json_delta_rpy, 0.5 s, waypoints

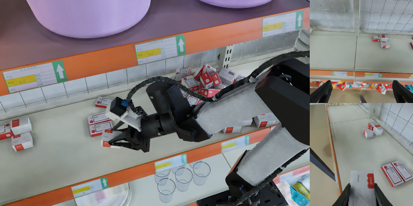R 233 -53 106, 35 82 -45, 93 -37 3, 35. L 109 354 239, 85 0 -53, 2 -100 4, 93. Camera -244 3 737, 64 -22 -73, -33 -94 0

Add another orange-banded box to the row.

{"right": {"position": {"x": -7.6, "y": 186.1, "z": -5.3}, "rotation": {"roll": 15.9, "pitch": -10.3, "yaw": 6.4}, "grip": 0.25}, "left": {"position": {"x": 0.0, "y": 0.1, "z": 0.0}}}
